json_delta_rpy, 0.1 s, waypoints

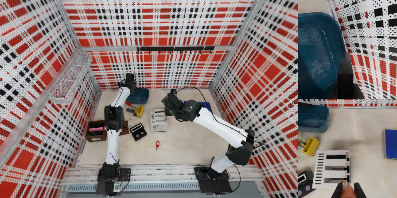R 312 -52 287, 71 7 -70, 7 -100 -3, 14. L 626 218 162, 71 -1 -70, 68 -26 69, 15. Camera -138 87 896, 65 -1 -76, -1 -100 0

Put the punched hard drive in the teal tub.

{"right": {"position": {"x": -0.2, "y": 0.5, "z": 0.1}, "rotation": {"roll": 0.3, "pitch": -0.5, "yaw": -0.6}, "grip": 0.00}, "left": {"position": {"x": 7.1, "y": 6.0, "z": -1.7}, "rotation": {"roll": 0.7, "pitch": -1.5, "yaw": 0.7}, "grip": 0.00}}
